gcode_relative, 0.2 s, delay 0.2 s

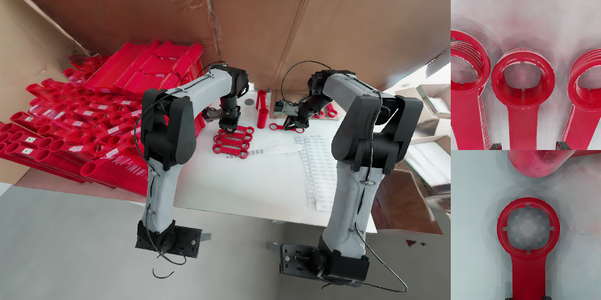R 482 -168 20, 2 41 -91, 100 -7 -1, 20. L 428 69 48, 1 -1 -100, 99 -10 1, 37. Camera 43 2 551, 48 13 -87, 13 -99 -8

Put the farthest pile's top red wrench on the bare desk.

T1 G91 G1 X0.3 Y0.0 Z-0.2 A0.0 B0.0 C0.0 S16.4
T2 G91 G1 X0.1 Y0.5 Z-2.6 A-0.2 B-0.1 C0.0 S36.2
